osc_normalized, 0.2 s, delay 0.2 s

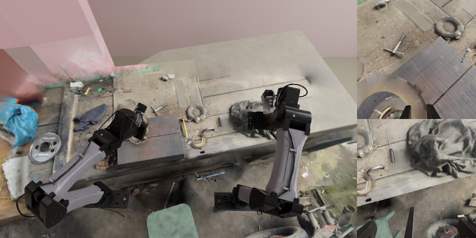R 270 -362 299, 44 -2 -90, -4 -100 0, 92. L 303 126 210, 64 -36 -68, -49 -87 0, 18. Camera -95 -46 976, 48 2 -87, 2 -100 -1

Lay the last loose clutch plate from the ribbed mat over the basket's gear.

[0.000, 0.000, 0.000, 0.000, 0.000, 0.000, -1.00, -0.001, -0.023, -0.057, 0.003, -0.006, 0.005, 1.00]
